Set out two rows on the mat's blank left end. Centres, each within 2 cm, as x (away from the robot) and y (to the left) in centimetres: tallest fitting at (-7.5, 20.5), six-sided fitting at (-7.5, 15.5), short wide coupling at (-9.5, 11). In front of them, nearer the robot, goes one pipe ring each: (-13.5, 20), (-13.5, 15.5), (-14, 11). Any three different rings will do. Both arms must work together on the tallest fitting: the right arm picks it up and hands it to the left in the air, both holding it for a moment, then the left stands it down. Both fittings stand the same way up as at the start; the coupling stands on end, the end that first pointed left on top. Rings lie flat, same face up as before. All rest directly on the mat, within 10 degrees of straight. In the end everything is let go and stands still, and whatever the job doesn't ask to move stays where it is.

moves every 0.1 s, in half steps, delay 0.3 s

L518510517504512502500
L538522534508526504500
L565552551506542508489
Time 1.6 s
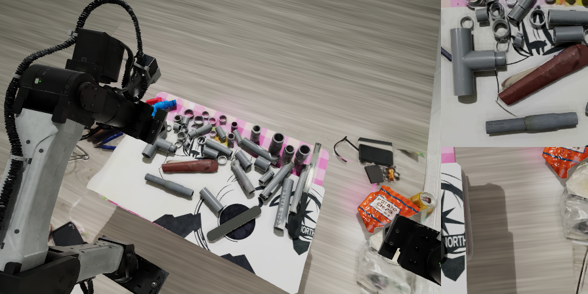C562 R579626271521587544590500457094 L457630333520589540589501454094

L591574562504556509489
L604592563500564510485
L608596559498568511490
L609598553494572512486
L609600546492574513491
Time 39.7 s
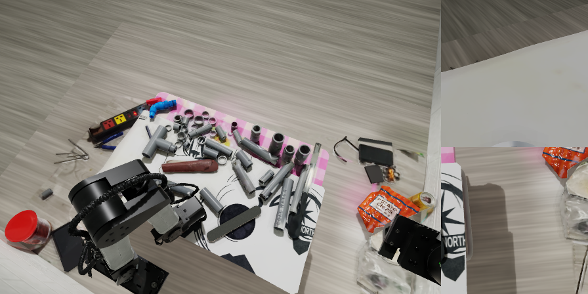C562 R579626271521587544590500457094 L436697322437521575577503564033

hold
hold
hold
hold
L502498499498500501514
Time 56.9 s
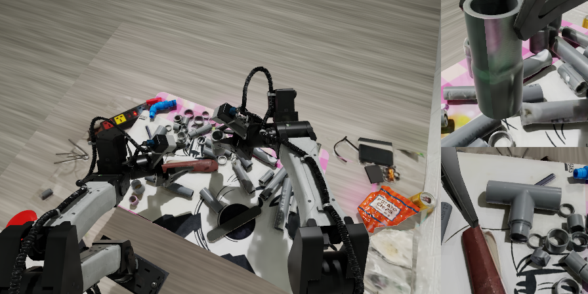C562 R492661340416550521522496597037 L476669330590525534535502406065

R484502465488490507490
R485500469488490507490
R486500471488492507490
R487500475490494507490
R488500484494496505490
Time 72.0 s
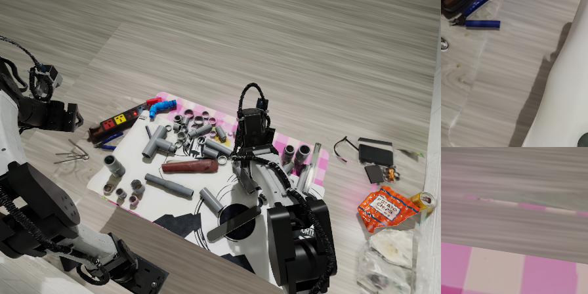C562 R524691365516568572597501478060 L396656350504591542599500490093

hold
hold
hold
R500502500497500500460
R500502500499500498460
R500500500500500500460
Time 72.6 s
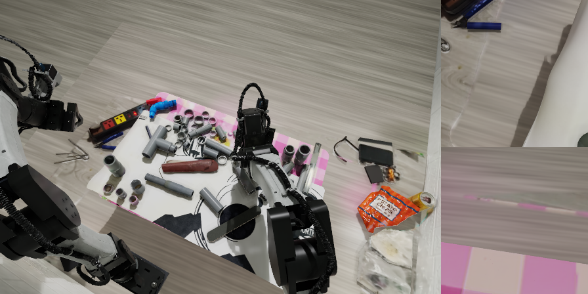C562 R524691365516568572597501478060 L396655350503590543599501490093

R500502497497500500471
R500502497497500500471
R499500498497500500471
R500488500500500500490
R501476502503500500490
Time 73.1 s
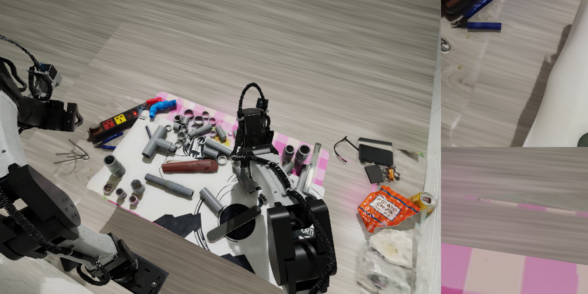C562 R524691366516567572597501478030 L396655350503590543599501490093

R500454503507500502490
R498434504510500503490
R488394501508496501490
R478354497508492501490
R430348480511474502490
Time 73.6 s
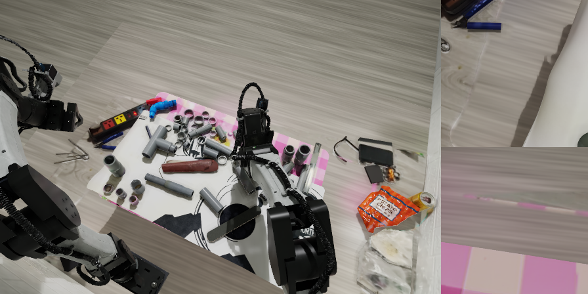C562 R524691365516568572597500478030 L396655350503590543599501489093

R384356461511460502490
R340396442510446500490
R320440429504440499490
R327476422499442496490
R341482424499444496490
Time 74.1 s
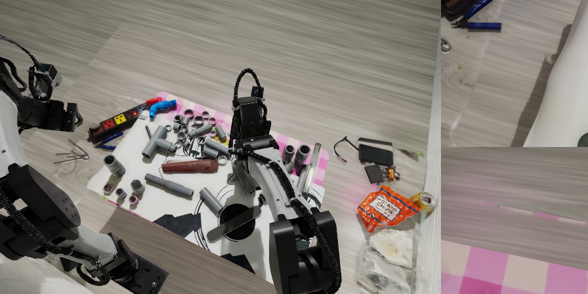C562 R515676364509566575599502487030 L396655350503590543599501489093

R348470426503446498490
R348462426504446499490
R346462423503444498490
R344462421503444498490
R342460425504442499490
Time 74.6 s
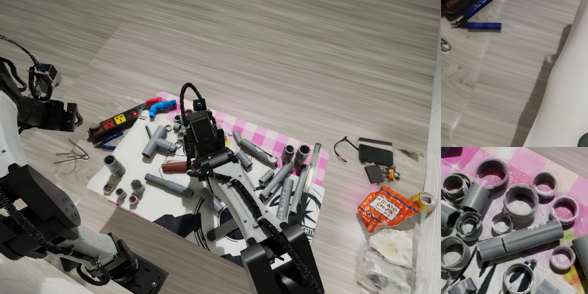C562 R480676351483569570597501523030 L396655350503590543599501489093

R340462432506444501490
R343478442506448501490
R349502448503452500490
R386532470506466501490
R421548491509478506490
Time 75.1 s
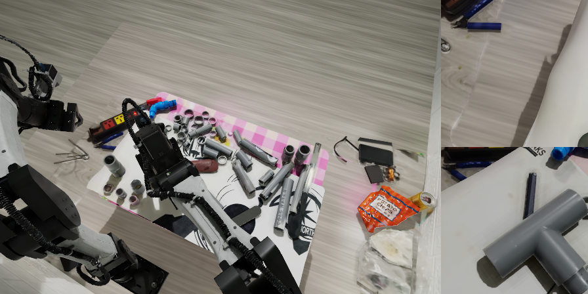C562 R448671337459568561584501554030 L396655350503590543599501489093

R461566501508488504490
R479570508508494504490
R491562504506496501490
R494552502506496501490
R497540500504496499490
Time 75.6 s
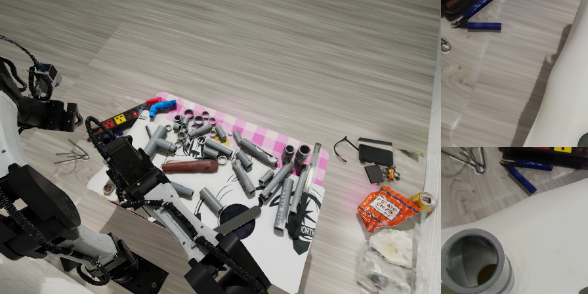C562 R429680331449567554573501568030 L396655350503590543599501489093

R500534497503496500490
R499524498
R500518497
R498512497
R498510497
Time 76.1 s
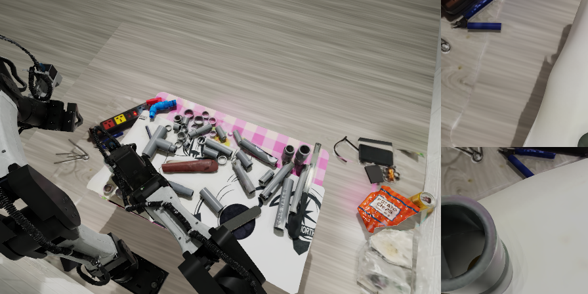C562 R429690331450568553573501568030 L396655350503590543599501489093

R498508497
R499508498
R499506498
hold
hold
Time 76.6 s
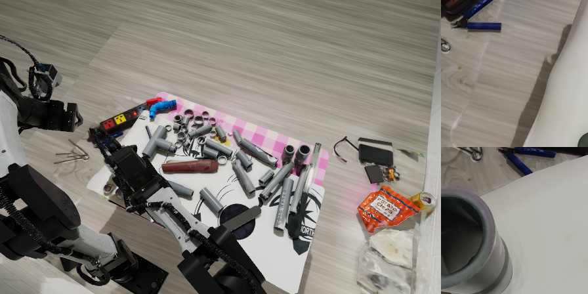C562 R429691331450568553573501568030 L396655350503590543599501489093

hold
hold
hold
hold
R502500499499502498520
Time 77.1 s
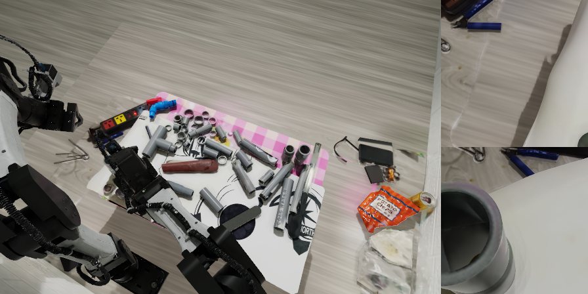C562 R429691331448567553572500569030 L396655350503590543599501489093

R503500500497502500520
R503500500497502500518
R504500499
R500482500500502503500
R500462503504502505500
R505440496505502506500
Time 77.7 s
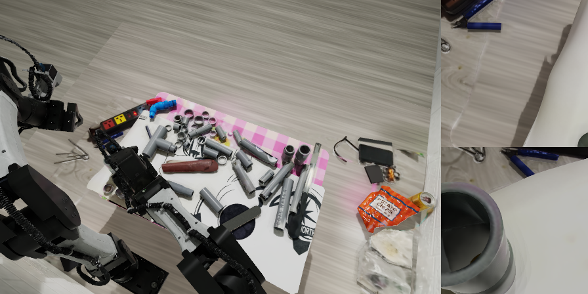C562 R428691331448567553572500569048 L396655350503590543599501489093

R508416491506502508500
R528388474506502508500
R543356461507502510500
R564322455510504510500
R575308457511508512500
R616338469512530509508
R653378478509550506508
R680426481504566502513
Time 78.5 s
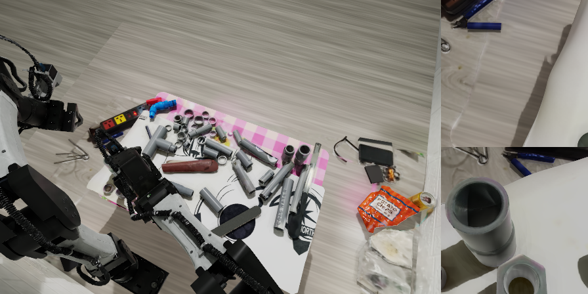C562 R435677325448566554572500569048 L396655350503590543599501489093

R689450487504574502510
R692458484506578501514
R694456483507578502509
R696450482510578503514
R698450478511578502509
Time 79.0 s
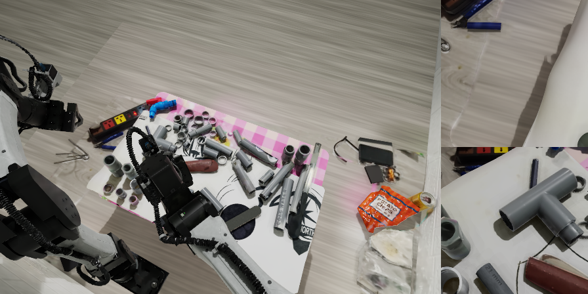C562 R462660319463562569588499548067 L396655350504590543599501489093

R684452476510574503512
R670456474510568503508
R633460478508554504508
R606468481507540502500
R567474483506526501500
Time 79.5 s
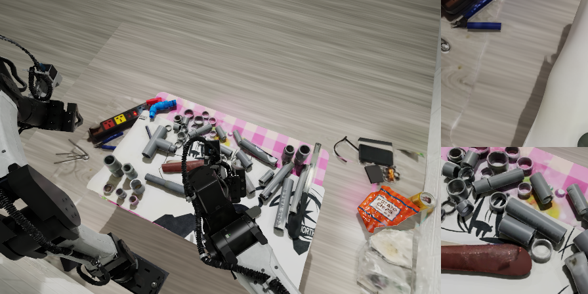C562 R495655316494560580600499508087 L396655350504590543599501489093

R544480485504518499500
R529482486504514499500
R526480485504512499500
R525480487504512499500
R525480487504510499500
